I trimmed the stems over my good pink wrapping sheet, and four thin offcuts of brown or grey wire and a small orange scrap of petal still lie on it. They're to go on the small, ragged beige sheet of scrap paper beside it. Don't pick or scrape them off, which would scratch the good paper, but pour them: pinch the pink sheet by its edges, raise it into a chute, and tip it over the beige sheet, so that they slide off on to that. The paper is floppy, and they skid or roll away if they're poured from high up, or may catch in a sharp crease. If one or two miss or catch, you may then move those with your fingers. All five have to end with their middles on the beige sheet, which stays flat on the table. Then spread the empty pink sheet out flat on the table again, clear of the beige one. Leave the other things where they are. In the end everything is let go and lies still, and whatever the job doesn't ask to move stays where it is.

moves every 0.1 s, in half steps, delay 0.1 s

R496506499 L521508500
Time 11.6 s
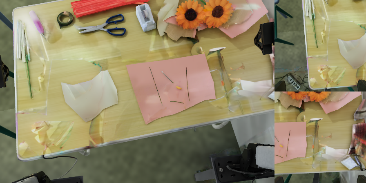C569 R582640338493590543599501516092 L408638313494589546599501512092

R490514497 L541514501
R487520494500502500494 L562518501502496501494
R482518493503502500494 L574512497505492504494
R481516492 L572510493506488502500
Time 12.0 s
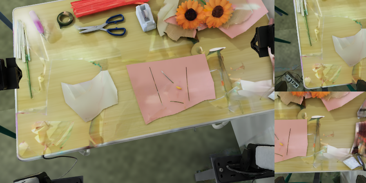C569 R580644338492591541599501517089 L416642313497590543600500508088

R484516491504504498500 L568514494506486502500
R484518491503506497500 L566516496506484502500
R485520493501506498500 L567516499506484502500
R484520494503508500491 L565516500506482502491
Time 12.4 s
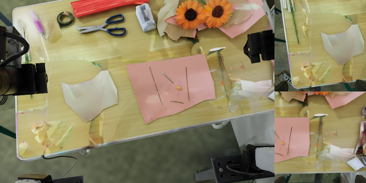C569 R577648336492591540598500518087 L431647313496591541600501507087

R484520494503508500491 L565516500507480501491
R485520493504506498500 L564518502506480502500
R485520493504506498495 L566522506504482501495
R485520493504506498495 L568528510503482503495
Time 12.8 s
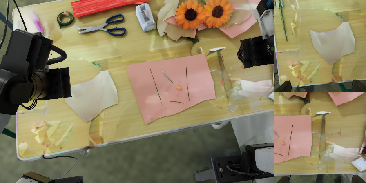C569 R573654335493591540598500518077 L445652312494591541599502510076

R485520496503508500500 L568528510504482501500
R485522496501508498493 L569528509504484501494
R485522496501508498494 L569528509504484501494
R485522496504506498500 L570528510504484501500
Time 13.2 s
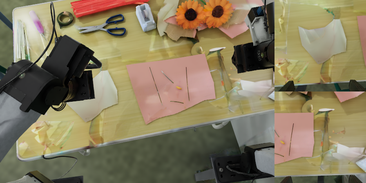C569 R570659334494592539598499517069 L458657312491592539599504513069

R487522497504508498493 L572528511504484501494
R487524497504508498493 L576524512506486500494
R486524498503508500500 L576518515508486496500
R486526498501508498492 L581512519511486496492
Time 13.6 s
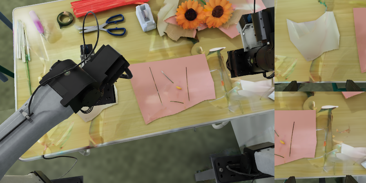C569 R567664333495592539599498517063 L468665311487593535598508516063

R486526498501506498492 L583510520511486496492
R487528500504506498500 L583512520510488495500
R486532501503508497490 L583518520510486495490
R486532501503508497490 L581520519508486494490
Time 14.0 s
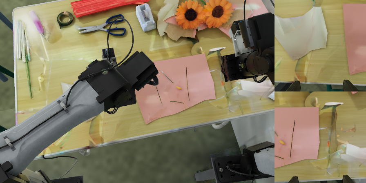C569 R564670333496592538599497517054 L481671312485593534598509519053

R489530504503508497495 L578520519507488495495
R495522503501508498500 L558508518510490495500
R498524506500508497481 L545508518508490494482
R495526509500506497481 L540506518507490495482
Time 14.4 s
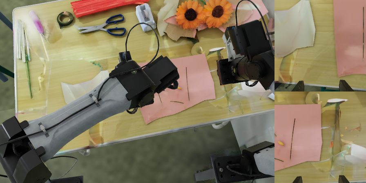C569 R562675332497593538599496516042 L490677313483593532597510524042

R495528509500506497491 L538510520507492495491
R496524507500506497500 L537510515505494497500
R499518507 L532506514505494497500
R499516507 L531500513507496495500
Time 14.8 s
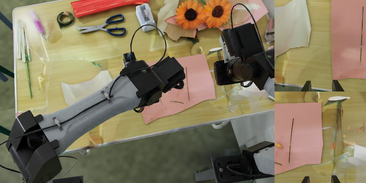C569 R561679333499593537599496515029 L493681315481593531596510528028

R499514507 L529500512507496495500
R498514506500504497500 L529500512507496495500
R498514506 L531502513507496495500
R498512506 L529500512505498494500
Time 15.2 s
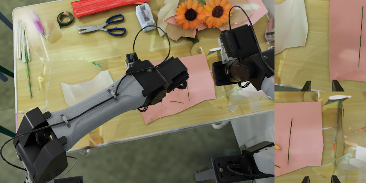C569 R561682334499593536599495514029 L495683315480593530595511530028

R500508506 L525496511507498495500
R500502506 L523490509507500495500
R499500504 L522488508507500495500
R499500504 L522488508507500495500
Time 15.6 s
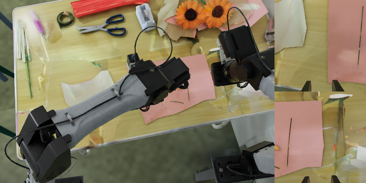C569 R561683334500593536599495514029 L496684316480593530595511531028

R500500506 L520490507507500495500
R502500504 L519490508507500495500
L513492506
L508494506
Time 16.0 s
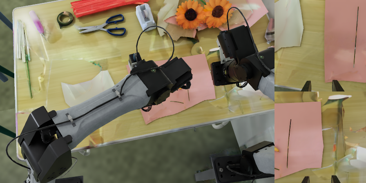C569 R561683334500593537599494513029 L498684316482593531595509531028

L503496505
L502498504
hold
hold
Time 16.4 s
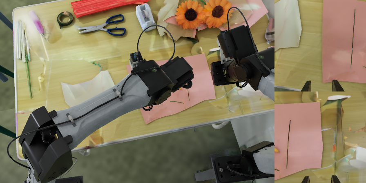C569 R561683334501593537599494512029 L499683317482593532595508531028

hold
hold
R499520517 L494520519490500497500
R497542534 L488540539480500493500
R500554537 L483554548472502492500
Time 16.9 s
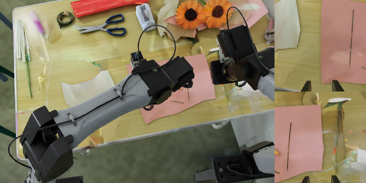C569 R560684337500592539599495512029 L499684318483593532595507531028

R504562532494498498500 L477564549461502490500
R507558535 L485564542456506487500
R506542524 L493546523465508486500
R505542515 L495544509462508486500
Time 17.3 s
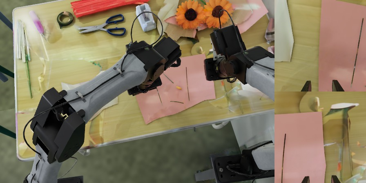C569 R559694343501593538599494512029 L496694328486598517594508533028

R503540515 L498538506462506483500
R505536510 L502534504466506484500
R506534502 L496536499471504488500
R505528504 L497530495476504488500
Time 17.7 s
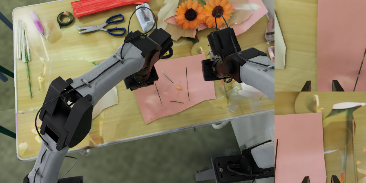C569 R559701345502593538599493512029 L496700331491600502595508531028

R503528503 L500526494481504489500
R503524500 L498520496484504491500
R503520500 L497518497488502492500
R503518500 L497518497490502494500
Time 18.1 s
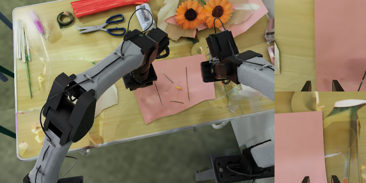C569 R559705346502593538599493512029 L496704331493600495595508530028

R503520500 L495518496491502495500
R504522498 L494524495493500496500
R503520500 L491524495493500496500
R504512498 L488522490491500498500
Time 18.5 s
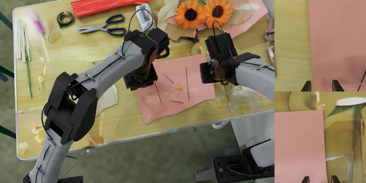C569 R559708346502593538599493512029 L497706331495600496595506529028

R503506500 L485520484487500500500
L483516486487500500500
L485516487489500501500
L486516488490500499500
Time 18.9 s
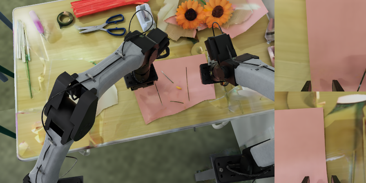C569 R560708346502593537599493512029 L497707332496600496595506530028

L486514488490500499500
L486512488490500499500
L492508491493502499500
L496506492
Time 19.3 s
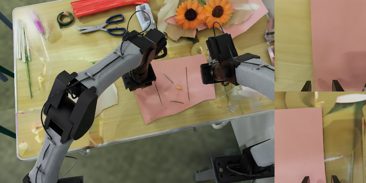C569 R560709346501593537599494513029 L495708331496600493595506530028

L498504493
L498502496
hold
hold
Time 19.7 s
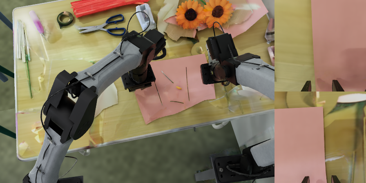C569 R560709346501593536599494513029 L495708330496600491596506529028

hold
R499508502
R497518500
R500524497
R501526490
R499518492498500499495
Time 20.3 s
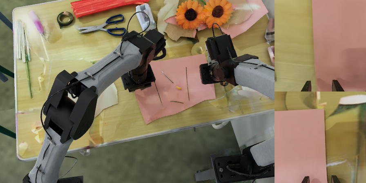C569 R560711347500593537599494513029 L495708330496600491596506529028

R500510494498500499495
R500506494498500499494
R501506493498500499494
R501506493498500499494
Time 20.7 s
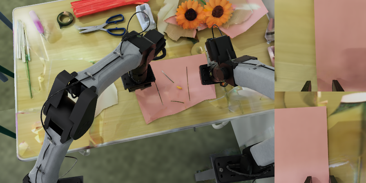C569 R559712347500593538599495513021 L495708330496600491596506529028

R501506493498500499494
R501506493497500497494
R501506493498500499494
R501506493498500499495
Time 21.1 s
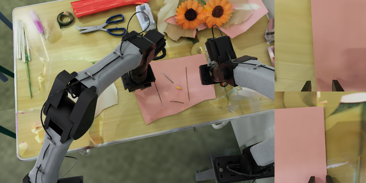C569 R560712347500593538599494513014 L495708330496600491596506529028

R501506493497500500495
R500504494497500500495
R500504494497500500495
R500504494497500500495
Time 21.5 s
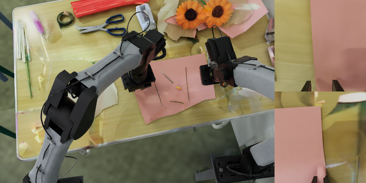C569 R560712347501592538599493513008 L495708330496600491596506529028

R500504494497500500495
R500504494497500500495
R498492496499500502507
R498480496
R497462500
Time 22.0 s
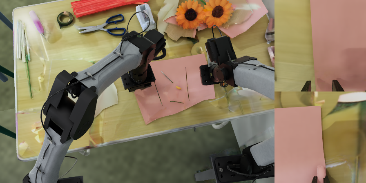C569 R560712347502593538599493513008 L495708330496600491596506529028

R496446505
R486428517510500503500
R477412530519500506500
R465400541525498508500
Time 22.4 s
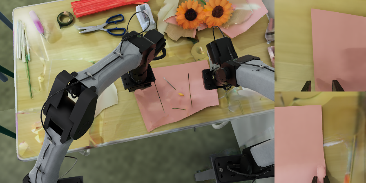C569 R562711340504596529599492514008 L495708330496600491596506529028

R458396546528498508500
R465414544525500508500
R475432542523502507500
R485444540522504505500
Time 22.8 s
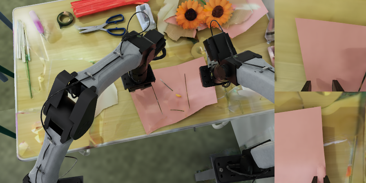C569 R558704340502595531599493516008 L495708330496600491596506529028

R488446539522502505500
R488446539522502505500
R488446539520502504500
R490452536519502503500
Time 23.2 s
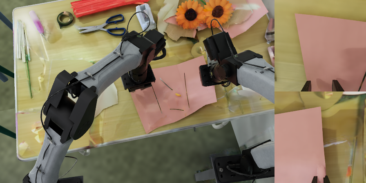C569 R557702342501594534599494515008 L495708330496600491596506529028

R496470523513502500500
R499488510506502500500
R499496504
R499498504
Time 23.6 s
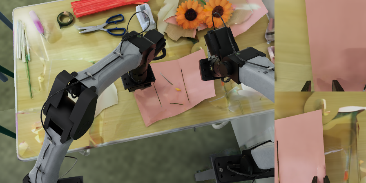C569 R556697345500592539599494514008 L495708330496600491596506529028

hold
hold
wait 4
L498506499500498500500
L498510496
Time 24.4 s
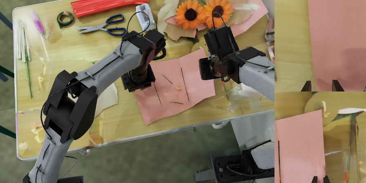C569 R556697346500592540599494514008 L495709330496600491596506529028

L497514495
L500510497504496498500
L502508501504496498500
L502506504504496498500
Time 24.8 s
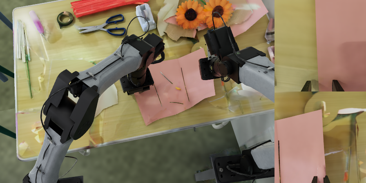C569 R556697346500592540599494514008 L494712328495599489595508529028

L502504504504496498495
L502504504504496498495
L500504503503498500494
L497504503503498500494
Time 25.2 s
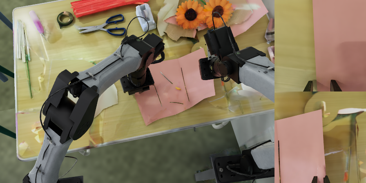C569 R556697346500592540599494514008 L494712328496599490595507529023

L497504503503498500494
L496504502503498503494
L494502500502498504494
L495502503503498503494
